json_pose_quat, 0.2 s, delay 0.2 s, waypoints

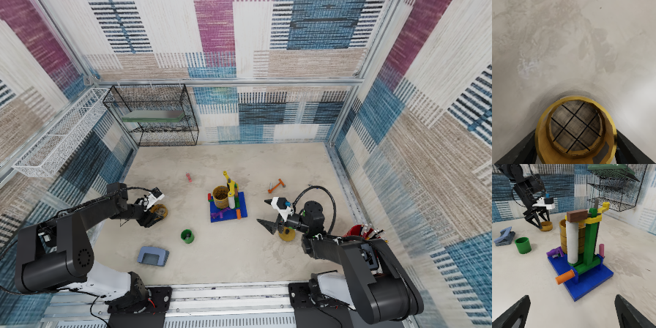R 256 -129 128, 42 89 -14, 90 -43 -2, 82. L 309 330 26, 35 -35 -87, -70 -71 1, 70. Camera -45 -60 794, 62 -1 -78, -3 -100 -1
{"right": {"position": [0.256, -0.129, 0.128], "rotation": [0.356, -0.644, -0.397, -0.549], "gripper": 0.082}, "left": {"position": [0.309, 0.330, 0.026], "rotation": [0.099, 0.895, -0.366, 0.234], "gripper": 0.070}}

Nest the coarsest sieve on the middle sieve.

{"right": {"position": [0.256, -0.129, 0.127], "rotation": [0.355, -0.645, -0.399, -0.547]}, "left": {"position": [0.304, 0.314, 0.070], "rotation": [0.100, 0.895, -0.367, 0.234], "gripper": 0.029}}
